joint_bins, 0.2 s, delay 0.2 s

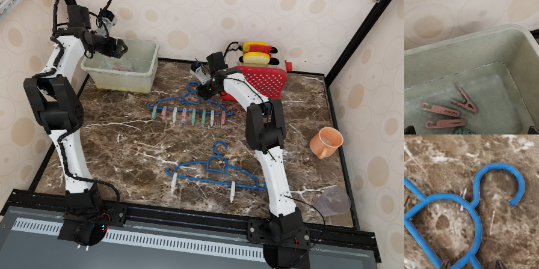R joints 28 145 126 -39 -13 -20, 529 10 54, 36 45 -82, 78 -63 -1, 35. L joints 12 126 120 -39 22 20, 589 355 206, 72 -24 -65, -31 -95 1, 84. Camera -148 -47 837, 51 3 -86, 11 -99 3

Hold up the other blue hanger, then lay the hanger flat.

129 142 143 125 128 129 95 128 128 128 128 128 128 229
